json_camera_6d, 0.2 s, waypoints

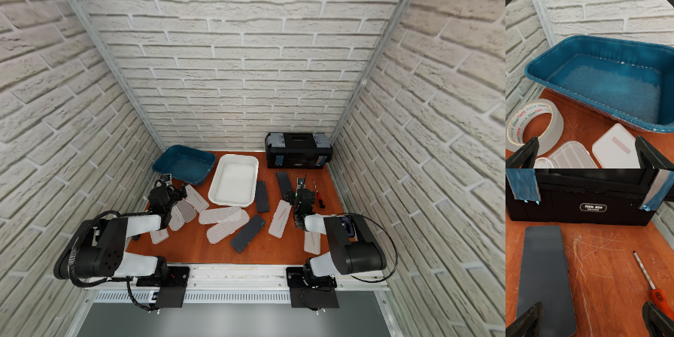R 253 124 828, 20 -38 90, 98 1 -22, 94. L -417 93 804, -21 -48 85, 98 -8 20, 94. Camera 800, 1 -63 -78
{"right": {"position": [0.253, 0.124, 0.828], "rotation": [-0.077, -0.926, -0.369, 0.976, 0.006, -0.218], "gripper": 0.094}, "left": {"position": [-0.417, 0.093, 0.804], "rotation": [0.024, -0.874, -0.486, 0.977, -0.084, 0.199], "gripper": 0.094}}

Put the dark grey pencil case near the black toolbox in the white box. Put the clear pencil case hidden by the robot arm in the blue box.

{"right": {"position": [0.249, 0.124, 0.831], "rotation": [-0.071, -0.942, -0.327, 0.981, -0.006, -0.195], "gripper": 0.086}, "left": {"position": [-0.421, 0.105, 0.802], "rotation": [-0.002, -0.893, -0.450, 0.973, -0.106, 0.205], "gripper": 0.082}}
